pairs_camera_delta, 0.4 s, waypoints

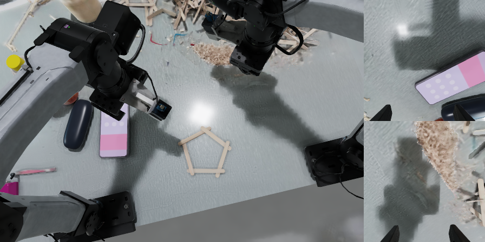R 154 -135 626, 11 19 98, 51 -85 11, 54. L -117 -49 630, 10 23 97, -51 85 -15, 66. Camera 707, -11 -20 -97

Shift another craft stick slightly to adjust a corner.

R: position x=-30 y=+58 z=-8 rotation rx=-2.0 ry=-2.1 rz=-13.6 grip=-5 | L: position x=-38 y=-17 z=+16 rotation rx=-0.7 ry=-2.4 rz=-13.8 grip=-1
